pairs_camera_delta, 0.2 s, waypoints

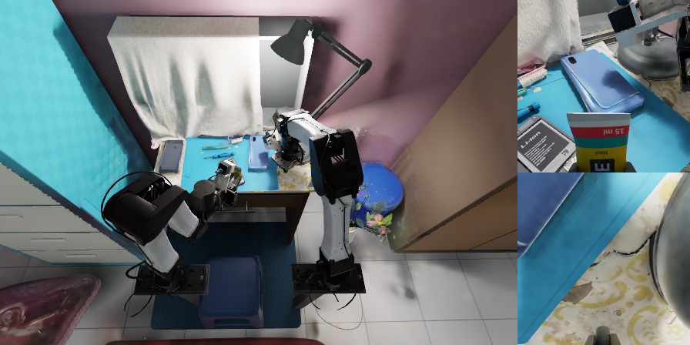R 99 -13 973, 0 54 84, 76 -54 35, 10. L -77 16 903, 48 -55 68, 86 44 -26, 27. Camera 856, 1 -52 -85

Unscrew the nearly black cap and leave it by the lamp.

R: position x=-1 y=+0 z=+8 rotation rx=+1.1 ry=-0.4 rz=-0.2 grip=-10 | L: position x=+1 y=-3 z=+2 rotation rx=+0.3 ry=+0.1 rz=-0.3 grip=-27
